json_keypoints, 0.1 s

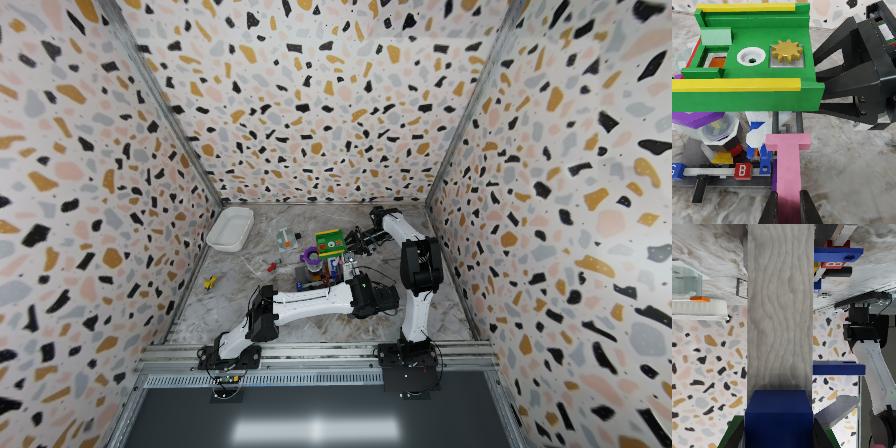R 336 -91 177, -19 89 -41, -98 -21 0, 36. L 218 -96 208, 84 16 -51, 20 -98 3, 14. Camera -138 -48 898, 64 -2 -77, -1 -100 1
{"right": {"points": [358.2, -198.7, 225.8, 362.9, -85.7, 176.8, 308.2, -97.2, 177.0]}, "left": {"points": [116.8, -115.2, 269.1, 221.5, -112.5, 208.1, 214.7, -79.5, 207.1]}}

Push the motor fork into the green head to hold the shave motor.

{"right": {"points": [357.5, -199.0, 228.6, 345.3, -88.4, 182.6, 325.7, -92.4, 182.6]}, "left": {"points": [118.4, -113.3, 267.3, 222.0, -103.8, 206.7, 218.0, -84.2, 206.3]}}
